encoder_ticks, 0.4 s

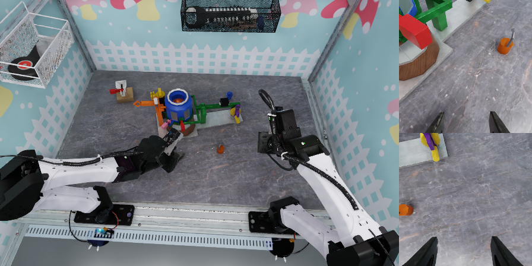R joints 20 49 47 -52 12 16, 233 -257 172, 61 0 -80, 0 -100 0, 55. L joints -54 65 24 4 -11 -11, 216 63 90, 61 -52 -60, -62 -78 4, 44. Camera -198 -32 845, 56 2 -83, 5 -100 1
2272,2609,2588,1453,2181,2225,55,1433,2787,2318,2094,1920,1926,44

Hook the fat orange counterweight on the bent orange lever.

2090,2646,2691,1359,2032,2023,56,1368,2988,2304,2427,1876,1948,45
